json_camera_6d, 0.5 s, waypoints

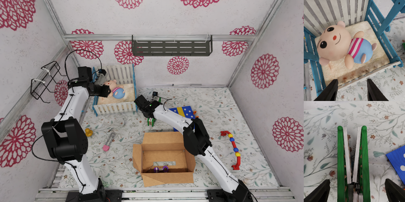R 20 51 916, 21 -7 98, 97 17 -19, 91. L -275 -62 827, 19 -3 98, 96 21 -18, 46. Camera 803, -1 -64 -77
{"right": {"position": [0.020, 0.051, 0.916], "rotation": [0.151, -0.983, -0.104, 0.966, 0.169, -0.194], "gripper": 0.091}, "left": {"position": [-0.275, -0.062, 0.827], "rotation": [0.197, -0.978, -0.063, 0.962, 0.206, -0.178], "gripper": 0.046}}

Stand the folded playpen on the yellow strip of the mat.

{"right": {"position": [0.013, 0.055, 0.924], "rotation": [0.142, -0.986, -0.090, 0.972, 0.156, -0.178], "gripper": 0.092}, "left": {"position": [-0.236, -0.009, 0.786], "rotation": [-0.040, -0.992, 0.123, 0.939, -0.080, -0.335], "gripper": 0.046}}
